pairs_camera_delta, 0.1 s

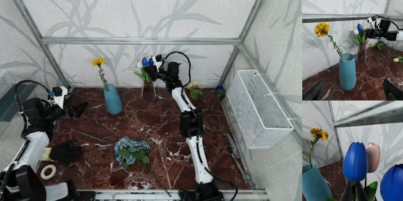R -33 -194 967, -89 -38 26, 45 -59 67, 3. L -344 -7 766, 65 -52 56, 76 49 -43, 95. Camera 885, 0 -64 -77

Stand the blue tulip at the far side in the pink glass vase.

R: position x=+0 y=+1 z=+3 rotation rx=-0.2 ry=+0.1 rz=-0.1 grip=-3 | L: position x=+0 y=+0 z=+0 rotation rx=+0.0 ry=-0.1 rz=+0.0 grip=+1
